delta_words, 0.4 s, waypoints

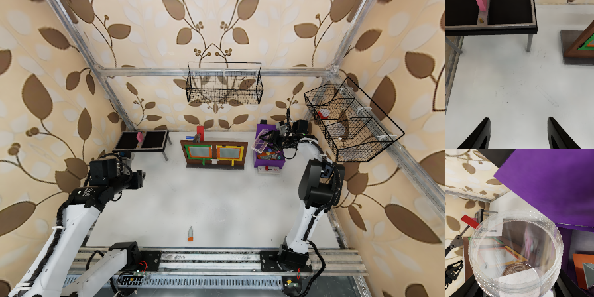R 217 633 568, -76 44 48, 55 83 10, 64. L -370 602 344, 1 72 70, 100 0 -1, 59. Camera 801, 0 78 63, 100 0 0

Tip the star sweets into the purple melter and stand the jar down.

R left 8 up 11 near 13 tipaway 17 ccw 9 tipright 10 close 5 L left 1 tipaway 0 open 1
